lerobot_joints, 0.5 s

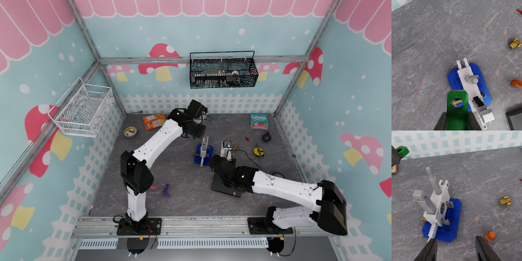R joints 60 75 52 -21 47 43, 273 -75 193, 87 7 -48, 1 -99 -11, 42. L joints -36 111 113 -60 -2 -3, 398 26 223, 45 -29 -84, -53 -85 0, 20. Camera -125 46 876, 63 -1 -78, -1 -100 0
{"right_j1.pos": 60.4, "right_j2.pos": 74.8, "right_j3.pos": 51.6, "right_j4.pos": -20.9, "right_j5.pos": 47.0, "right_j6.pos": 42.5, "right_grip.pos": 45, "left_j1.pos": -35.9, "left_j2.pos": 110.6, "left_j3.pos": 113.2, "left_j4.pos": -59.9, "left_j5.pos": -1.7, "left_j6.pos": -3.1, "left_grip.pos": 21}

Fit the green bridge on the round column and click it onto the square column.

{"right_j1.pos": 60.4, "right_j2.pos": 74.8, "right_j3.pos": 51.6, "right_j4.pos": -20.9, "right_j5.pos": 47.0, "right_j6.pos": 42.5, "right_grip.pos": 45, "left_j1.pos": -37.7, "left_j2.pos": 119.0, "left_j3.pos": 124.1, "left_j4.pos": -64.5, "left_j5.pos": 0.3, "left_j6.pos": 0.6, "left_grip.pos": 7}
